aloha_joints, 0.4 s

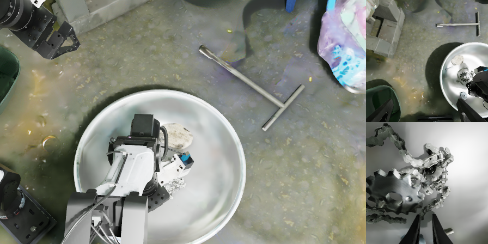R joints 38 100 53 -45 0 53, 209 -24 15, -3 -2 -100, -25 -97 2, 20. L joints 12 76 98 -83 6 12, 275 230 326, 49 0 -87, -3 -100 -2, 95. Camera 69 -255 911, 33 30 -89, 66 -75 0
[0.213, 1.325, 1.708, -1.456, 0.109, 0.213, 1.00, 0.666, 1.738, 0.922, -0.790, -0.003, 0.921, 0.21]

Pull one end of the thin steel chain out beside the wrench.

[0.213, 1.325, 1.708, -1.456, 0.109, 0.213, 1.00, 0.670, 1.736, 0.923, -0.787, 0.000, 0.924, 0.00]
